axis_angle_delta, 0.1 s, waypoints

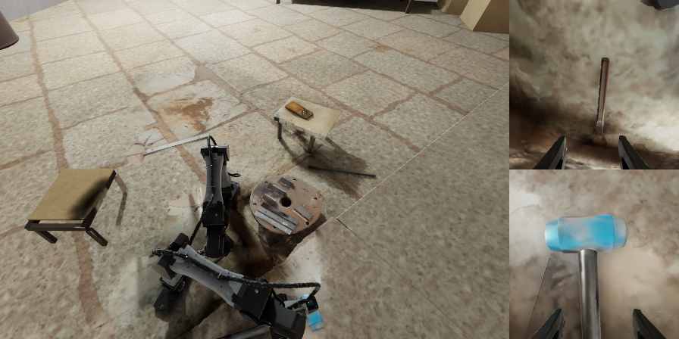R 443 -222 193, 41 25 -88, 55 -83 2, 61. L 130 -62 86, 4 -2 -100, -91 41 -4, 47. Camera 404 -410 1038, -24 62 -74, 93 36 0

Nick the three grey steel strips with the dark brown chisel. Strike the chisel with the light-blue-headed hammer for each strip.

right position: 0.1 0.6 -1.3; rotation: 0.55 0.16 0.82 2.1; gripper: 6.0
left position: -0.7 0.1 -1.6; rotation: 0.33 0.39 -0.86 5.1; gripper: 4.6
